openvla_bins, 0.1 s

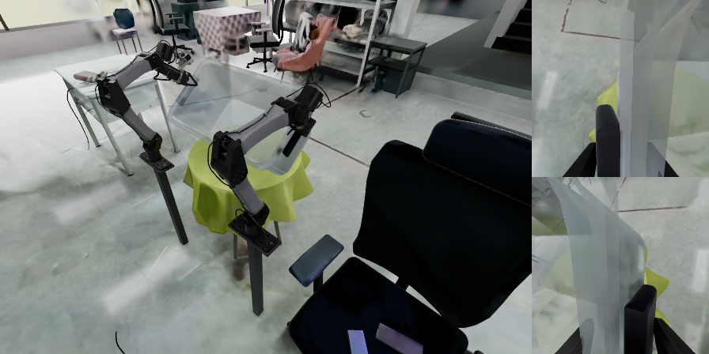R 129 -204 1007, 12 -9 99, 85 52 -6, 55. L -374 -481 1335, 66 19 73, 65 34 -68, 44. Camera 820, 0 -76 -65

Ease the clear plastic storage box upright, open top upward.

127 128 131 120 123 134 54 126 129 130 119 122 133 56
